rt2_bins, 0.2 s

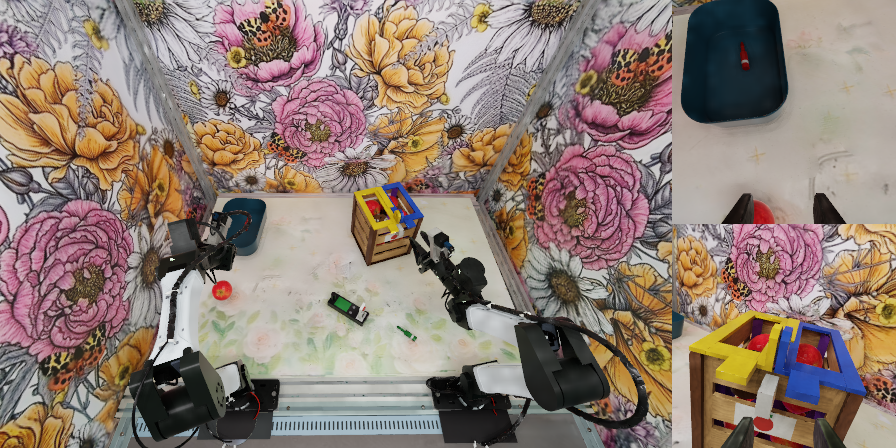R 365 -185 217, 88 47 5, 46 -87 17, 36. L 328 364 201, 69 -11 -71, -18 -98 -3, 36. Camera -138 63 879, 64 -1 -77, 0 -100 1

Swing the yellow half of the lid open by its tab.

0 127 129 129 143 133 130 154 111 123 136 129 127 123 154
